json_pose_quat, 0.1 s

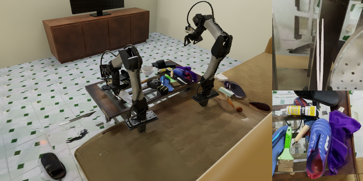R 287 -321 318, 49 2 -87, 1 -100 -1, 93. L 314 314 33, 1 0 -100, 21 -98 0, 19. Camera -754 717 826, 73 -39 -56, -47 -88 -1
{"right": {"position": [0.287, -0.321, 0.318], "rotation": [0.008, -0.967, -0.005, -0.255], "gripper": 0.093}, "left": {"position": [0.314, 0.314, 0.033], "rotation": [0.001, -0.994, -0.107, -0.003], "gripper": 0.019}}

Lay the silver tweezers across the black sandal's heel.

{"right": {"position": [0.287, -0.321, 0.317]}, "left": {"position": [0.308, 0.313, 0.026], "rotation": [0.002, -0.994, -0.106, 0.003], "gripper": 0.018}}
